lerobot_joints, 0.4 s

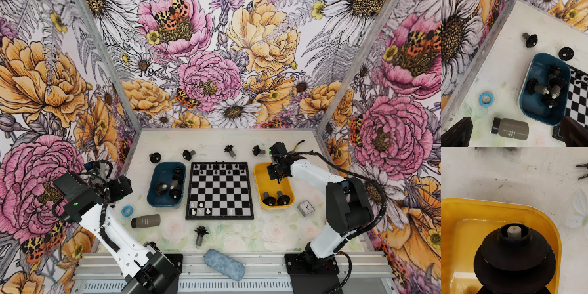R joints 17 98 64 -33 12 4, 381 -223 77, 43 -10 -90, 15 -97 18, 27. L joints 51 56 64 -64 29 16, 207 435 255, 69 9 -72, 35 -91 22, 92. Camera -129 61 887, 64 -1 -77, 0 -100 1
{"right_j1.pos": 17.2, "right_j2.pos": 97.8, "right_j3.pos": 64.4, "right_j4.pos": -33.3, "right_j5.pos": 12.3, "right_j6.pos": 3.6, "right_grip.pos": 29, "left_j1.pos": 51.2, "left_j2.pos": 55.6, "left_j3.pos": 64.5, "left_j4.pos": -63.8, "left_j5.pos": 28.5, "left_j6.pos": 16.3, "left_grip.pos": 100}

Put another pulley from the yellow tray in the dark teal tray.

{"right_j1.pos": 18.0, "right_j2.pos": 95.7, "right_j3.pos": 66.7, "right_j4.pos": -37.7, "right_j5.pos": 12.9, "right_j6.pos": 3.8, "right_grip.pos": 0, "left_j1.pos": 51.2, "left_j2.pos": 55.6, "left_j3.pos": 64.5, "left_j4.pos": -63.8, "left_j5.pos": 28.5, "left_j6.pos": 16.3, "left_grip.pos": 100}
